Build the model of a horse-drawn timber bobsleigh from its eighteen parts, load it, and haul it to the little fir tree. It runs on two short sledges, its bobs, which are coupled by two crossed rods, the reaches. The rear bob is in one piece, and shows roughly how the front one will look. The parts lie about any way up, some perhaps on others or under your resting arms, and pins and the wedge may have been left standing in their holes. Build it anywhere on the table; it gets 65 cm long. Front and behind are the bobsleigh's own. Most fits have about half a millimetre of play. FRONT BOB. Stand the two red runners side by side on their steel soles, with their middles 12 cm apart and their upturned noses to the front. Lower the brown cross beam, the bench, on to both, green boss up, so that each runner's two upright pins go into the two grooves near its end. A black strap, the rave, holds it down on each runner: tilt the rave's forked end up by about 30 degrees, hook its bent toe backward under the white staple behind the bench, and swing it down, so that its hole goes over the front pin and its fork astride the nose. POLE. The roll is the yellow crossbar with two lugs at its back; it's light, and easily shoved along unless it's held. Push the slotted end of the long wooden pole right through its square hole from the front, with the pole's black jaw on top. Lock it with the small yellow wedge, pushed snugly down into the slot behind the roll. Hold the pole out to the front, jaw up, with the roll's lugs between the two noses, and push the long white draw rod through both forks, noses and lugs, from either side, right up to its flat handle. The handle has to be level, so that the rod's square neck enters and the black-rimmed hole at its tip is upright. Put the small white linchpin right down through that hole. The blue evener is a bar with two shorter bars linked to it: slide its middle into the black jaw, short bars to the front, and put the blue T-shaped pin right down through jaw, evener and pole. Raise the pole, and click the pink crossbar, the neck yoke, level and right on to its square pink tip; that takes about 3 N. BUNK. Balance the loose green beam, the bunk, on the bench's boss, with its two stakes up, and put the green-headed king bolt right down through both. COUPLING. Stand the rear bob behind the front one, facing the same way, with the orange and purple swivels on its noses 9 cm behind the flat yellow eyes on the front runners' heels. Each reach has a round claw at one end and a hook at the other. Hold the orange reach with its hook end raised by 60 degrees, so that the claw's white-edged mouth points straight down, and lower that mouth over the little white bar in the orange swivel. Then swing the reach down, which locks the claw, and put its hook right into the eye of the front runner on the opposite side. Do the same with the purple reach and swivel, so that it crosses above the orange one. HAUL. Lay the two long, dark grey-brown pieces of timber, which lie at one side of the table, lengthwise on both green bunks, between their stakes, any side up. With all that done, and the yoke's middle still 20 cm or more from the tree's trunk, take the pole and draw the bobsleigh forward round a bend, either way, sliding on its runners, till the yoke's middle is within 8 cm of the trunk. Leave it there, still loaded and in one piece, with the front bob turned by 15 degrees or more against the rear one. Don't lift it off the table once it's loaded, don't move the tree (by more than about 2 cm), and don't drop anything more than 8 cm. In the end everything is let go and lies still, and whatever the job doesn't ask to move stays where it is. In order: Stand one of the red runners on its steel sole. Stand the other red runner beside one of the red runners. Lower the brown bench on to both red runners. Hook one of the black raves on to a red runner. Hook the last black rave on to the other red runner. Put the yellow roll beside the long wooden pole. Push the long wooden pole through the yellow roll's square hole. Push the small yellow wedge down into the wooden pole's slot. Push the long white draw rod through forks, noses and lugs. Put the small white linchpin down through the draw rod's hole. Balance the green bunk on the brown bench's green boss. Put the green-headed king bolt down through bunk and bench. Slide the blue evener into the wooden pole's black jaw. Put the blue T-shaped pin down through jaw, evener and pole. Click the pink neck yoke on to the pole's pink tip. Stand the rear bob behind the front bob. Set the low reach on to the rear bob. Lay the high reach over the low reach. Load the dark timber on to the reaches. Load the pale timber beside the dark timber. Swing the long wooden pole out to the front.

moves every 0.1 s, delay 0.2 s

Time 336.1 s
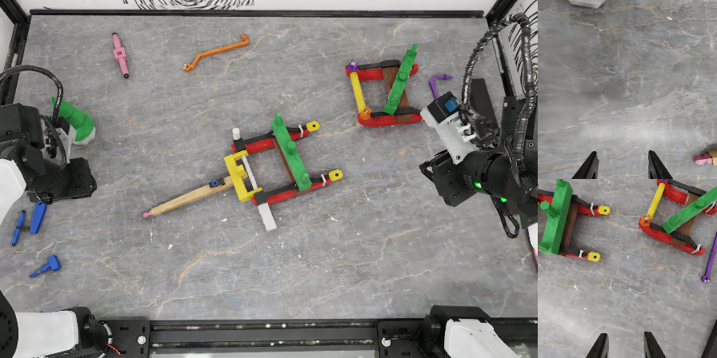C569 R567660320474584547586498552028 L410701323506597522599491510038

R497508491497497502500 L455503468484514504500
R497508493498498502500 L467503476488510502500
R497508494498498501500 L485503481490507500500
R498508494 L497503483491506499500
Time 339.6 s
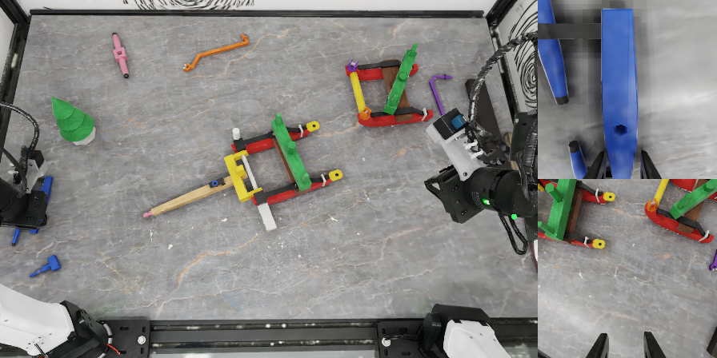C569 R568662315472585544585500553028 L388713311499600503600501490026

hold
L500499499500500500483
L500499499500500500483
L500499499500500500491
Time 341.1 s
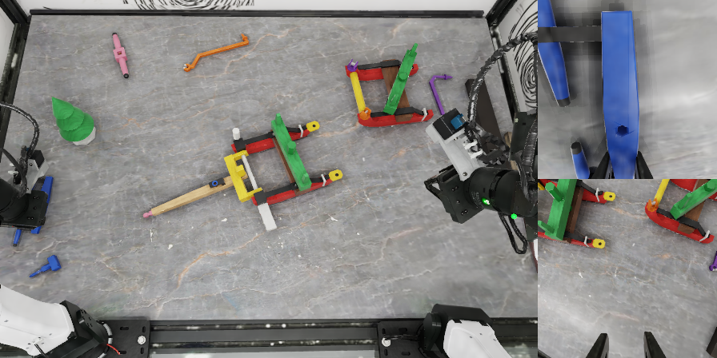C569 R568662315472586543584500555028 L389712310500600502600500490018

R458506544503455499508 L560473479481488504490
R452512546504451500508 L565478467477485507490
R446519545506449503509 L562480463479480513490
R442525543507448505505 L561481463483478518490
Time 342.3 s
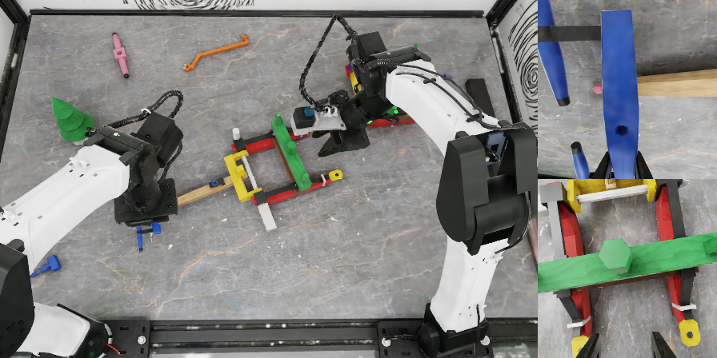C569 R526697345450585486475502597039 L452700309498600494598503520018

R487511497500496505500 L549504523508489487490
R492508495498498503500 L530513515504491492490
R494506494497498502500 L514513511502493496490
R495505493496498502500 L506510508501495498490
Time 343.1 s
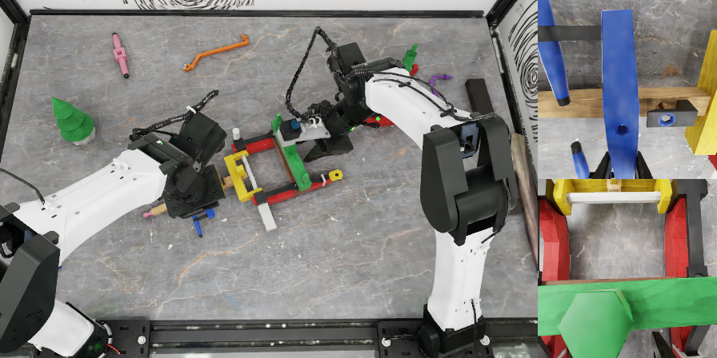C569 R520704345448584484467497594039 L473703316516599506593483533018

R499501495 L501503503
R501501496 L501502502
R501501497 L501501502
R501500498 L500499502
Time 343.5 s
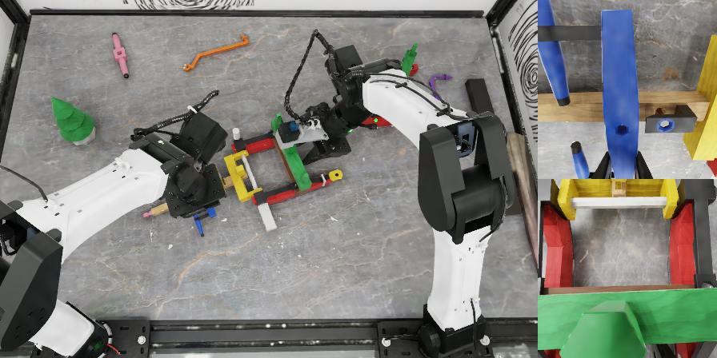C569 R519705344447583482466498594039 L473704317516599506592483535018

L500499502
L500499502
L500499502
hold
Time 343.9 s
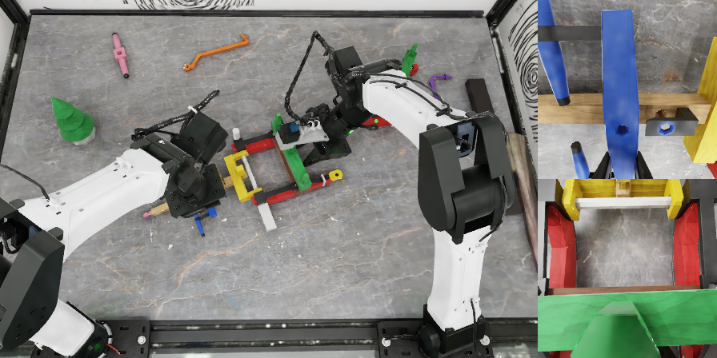C569 R519705344447582481466500594039 L474704317516599506592483535018

hold
L501498501
hold
L501498501
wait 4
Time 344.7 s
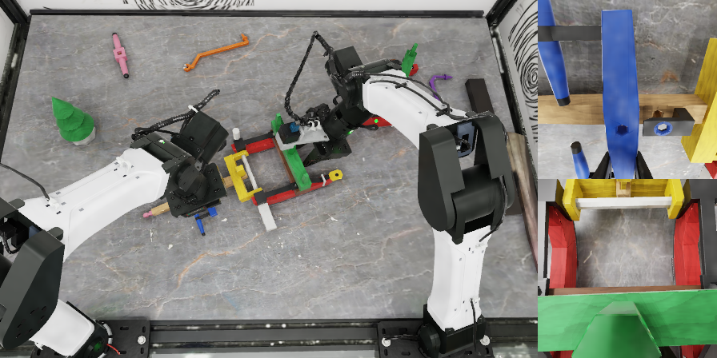C569 R519705343447582481466500594039 L474704317516598507592483535018

L500501501500501501490
L500503502501502502490
L500505501501502502490
L499506500501503502490
L500504499501503502490
L500503499
L500503499
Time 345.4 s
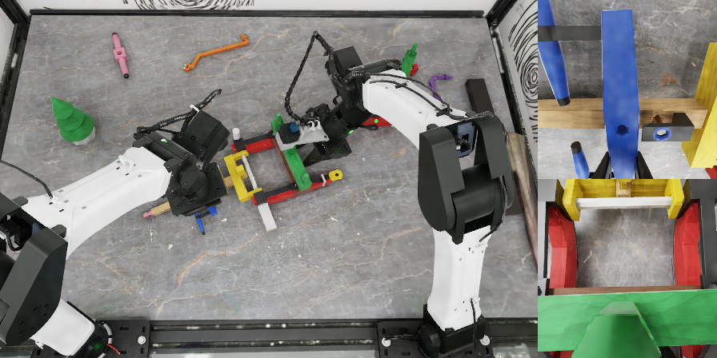C569 R519705343447582481466500594039 L474704318515599507592484535018

L500503499
L500503499
L500502499
L500502499
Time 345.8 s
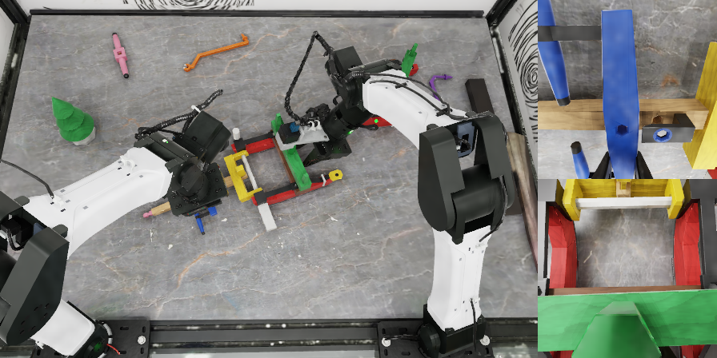C569 R519705343447582481466500594039 L474704318514599507593484534018

L499502499
L499502499
L499502498
L499502498
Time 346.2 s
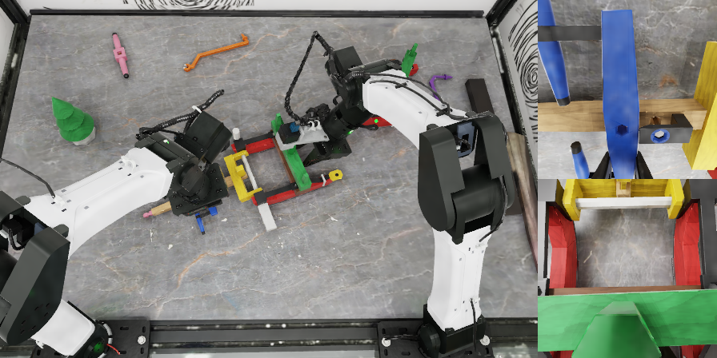C569 R519705343447582481466500594039 L474705318514599508593484532018

L499501498
L499501498
hold
hold
hold
hold
hold
L499501499499499499490
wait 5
L499501498
L499501498
L499501498
L499501498
L499501498
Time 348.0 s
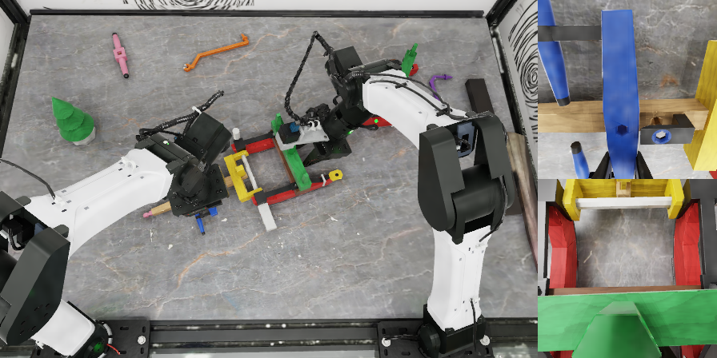C569 R519705343447582481466500594039 L474705318514599508593484532018

L499501498
L499501498
L499501498
L499501498
L499501498
L501500498
L504500499
L505500499
L505499500498499500490
L508499502
L511498503
L513497504
L516497505
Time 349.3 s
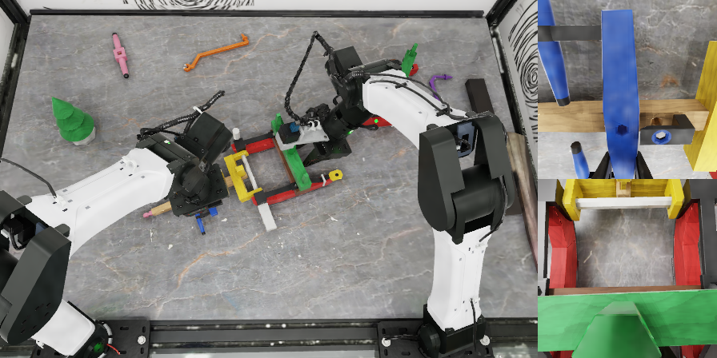C569 R519705343447582481466500594039 L474705318513599508593485533018

L516497505
L517497505
L518496506500501497490
L518497506500501497490
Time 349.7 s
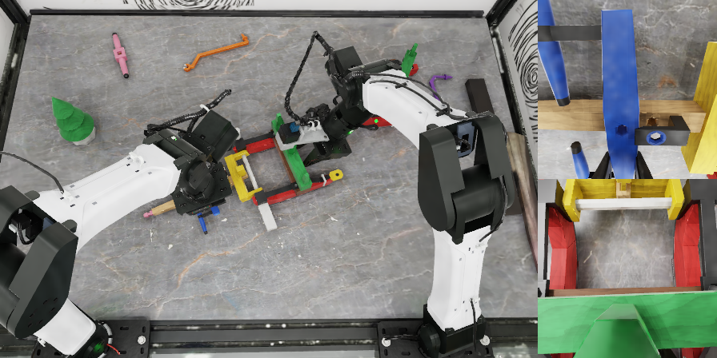C569 R519705343447582481466500594039 L475705318511599507593488534018

L516497505501501496490
L513497504501501496490
L512498504501501496490
L512498504501501496490
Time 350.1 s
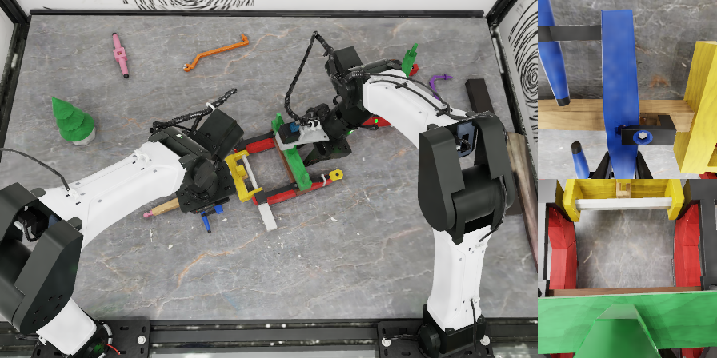C569 R519705343447582481466500594039 L477704319511599506593488534018

L512498504500501496490
L511498504500501497490
L510498504500501497490
L507498502
L503499501
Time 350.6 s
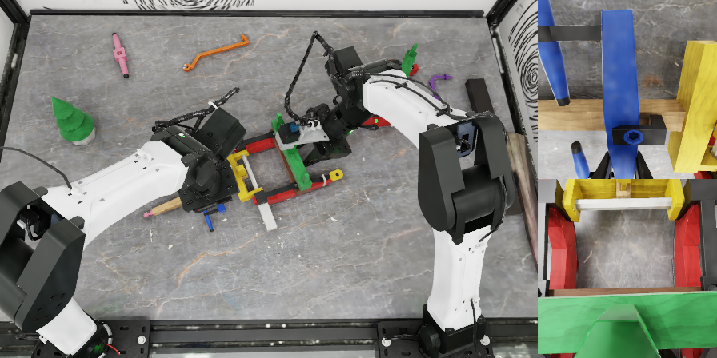C569 R519705343447582481466500594039 L478704320512599507593487533018

L502499501
hold
hold
hold
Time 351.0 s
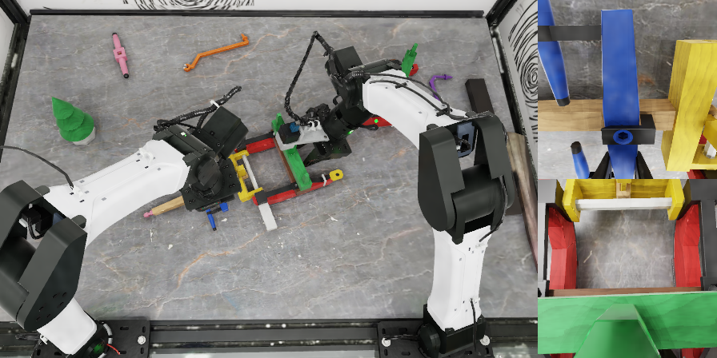C569 R519705343447582481466500594039 L479704320513599506593485533018

hold
L500500500500500500514
L500500500500500500508
L500499500501499500505
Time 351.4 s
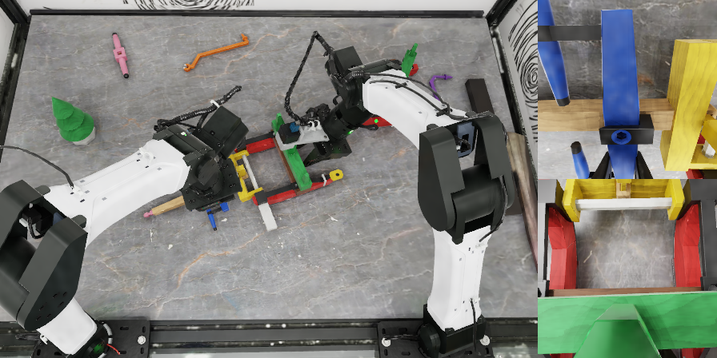C569 R519705343447582481466500594039 L480704320513599506593485533019

L496498501
L494497501
L494498500
L494498500
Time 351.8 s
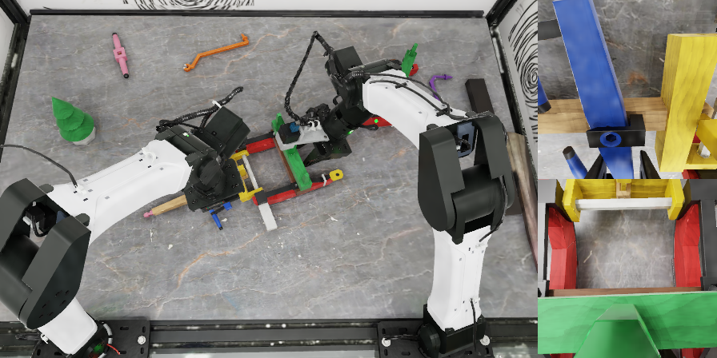C569 R519705343447582481466500594039 L481705320516599506593483532025

L495497500
L496497499
R508492501499501499500 L493487496499500502500
R516483501497501499500 L489478493497500503500
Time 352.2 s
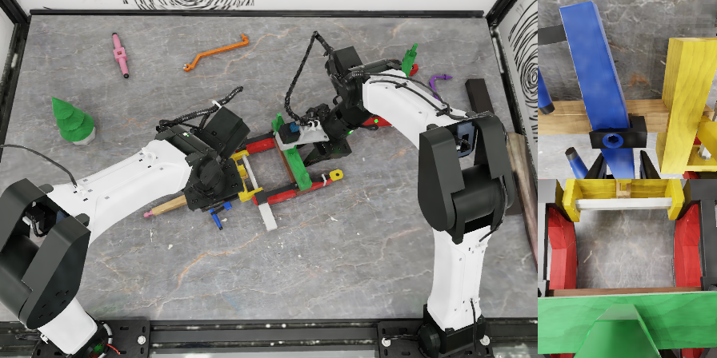C569 R519705343447582481466500594039 L481704320515599507593484533025

R526469504497507497500 L480468497498498503500
R535458506498512496500 L473461504499496502500
R548445497498524493500 L448464509500489504500
R554434489498534492500 L429470510499484506500
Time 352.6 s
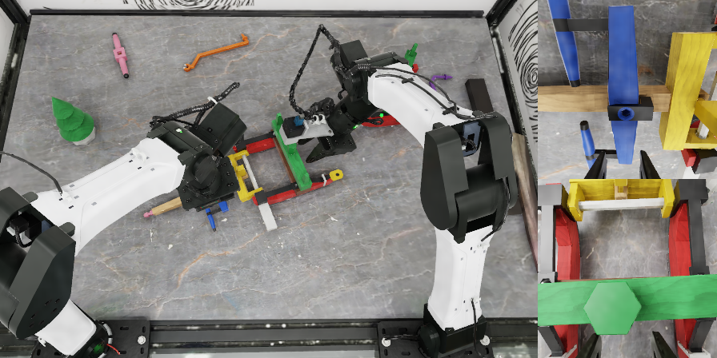C569 R523701345447583481468501595039 L478698319513599506593486534025

R560433476498543492500 L416477502498480507500
R562441468496548492500 L412482494496480508500
R561455462495552494500 L413486481494480508500
R558464460494554496500 L415488474493479508500
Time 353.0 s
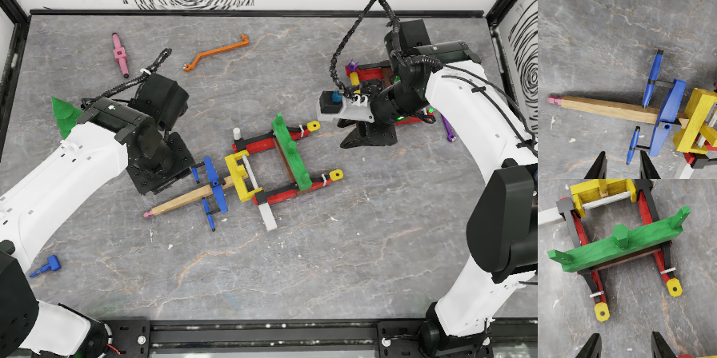C569 R539679342448586501500499600039 L456687324509599512583487554025

R554475457495554499500 L419491464493477507500
R550480457497553501500 L422493458493475506500
R541489462499547502500 L427498451492469503500
R535494467500542503500 L431502447492465501500
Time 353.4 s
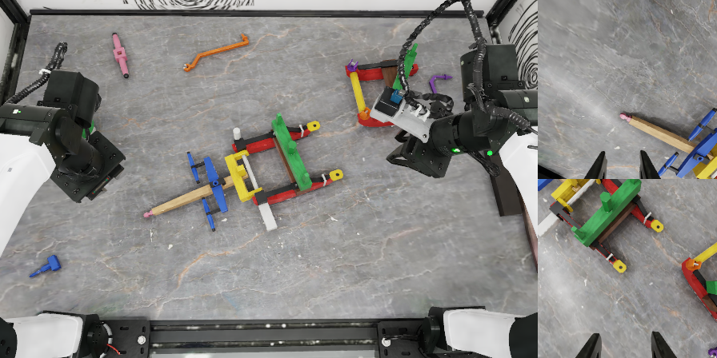C569 R557665327458587525550499587039 L428681318499599511564492576025

R525501478499532503500 L442511447492460498500
R520504485499525503500 L451517449494457496500
R513505495499516502500 L465522459495459494500
R509506500499510501500 L474524468497461493500
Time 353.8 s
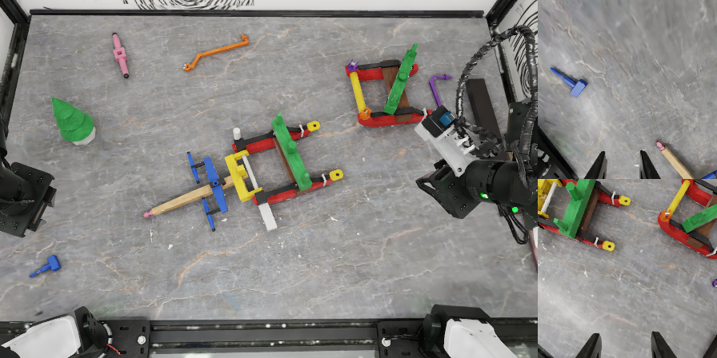C569 R566661315469585542579499562039 L405681303495600506527496596025

R506504503500506500500 L480527475500461492500
R505504504500504500500 L481529477502459491500
R505504504500503499500 L483531480503462492500
R505504504501503499500 L487530484503467493500
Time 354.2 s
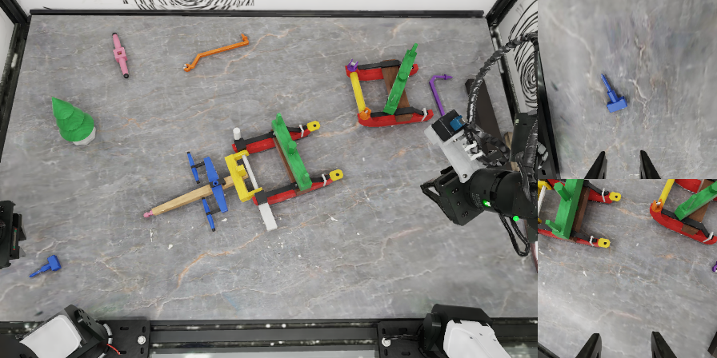C569 R568661313471586543584501555039 L395689290499600500482499598025

R504503504 L496531492502479494500
R503501505 L502531498501489495500
R502498505 L504522502501496496500
R501497504 L503513503501498497500
